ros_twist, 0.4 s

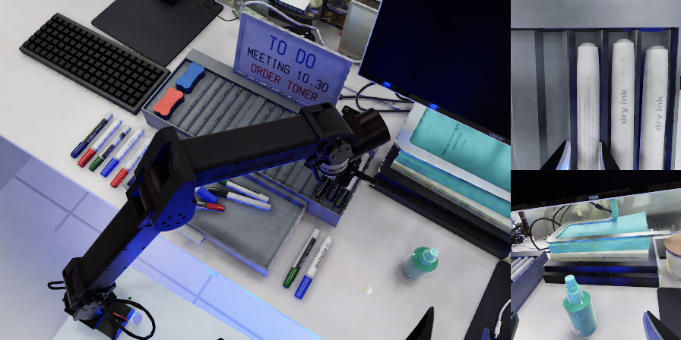R 241 -256 164, 98 19 -8, 18 -97 -17, 88. L 438 26 74, 33 -1 -94, -4 -100 -1, 20. Camera 25 -26 867, 38 21 -90, 48 -88 0

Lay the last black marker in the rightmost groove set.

right_twist: {linear: {x: 0.000, y: 0.000, z: 0.000}, angular: {x: 0.00, y: 0.00, z: 0.00}}
right_gripper: {position: 0.088}
left_twist: {linear: {x: -0.067, y: 0.073, z: 0.048}, angular: {x: 0.02, y: 0.08, z: -0.55}}
left_gripper: {position: 0.029}
